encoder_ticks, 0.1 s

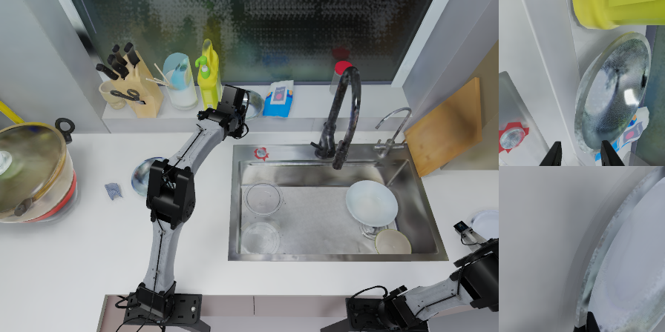R joints -64 96 40 -1 -2 -94, 167 -638 228, 27 -47 -84, 42 -73 54, 2. L joints -20 131 118 -35 -6 -98, 580 119 359, 66 -12 -74, 72 -13 68, 33. Camera -104 49 1167, 52 3 -85, 3 -100 -2
1319,3143,2506,2035,2025,983,2,1821,3543,3394,1654,1977,939,33

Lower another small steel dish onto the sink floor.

1319,3115,2523,1986,2023,981,0,1821,3546,3396,1655,1978,938,34
